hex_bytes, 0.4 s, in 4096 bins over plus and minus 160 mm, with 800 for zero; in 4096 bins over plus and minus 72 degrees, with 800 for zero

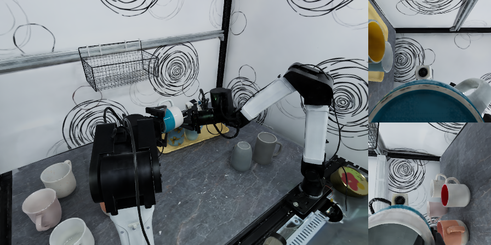R -32 421 669, -99 16 0, 16 98 11, 12. L -71 390 631, 38 0 93, 0 -100 0, 94. Camera 615, 0 54 84, 100 0 0

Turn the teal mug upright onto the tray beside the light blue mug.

8D28CA5EE6D1790762FFF8907C35B78037847FE000
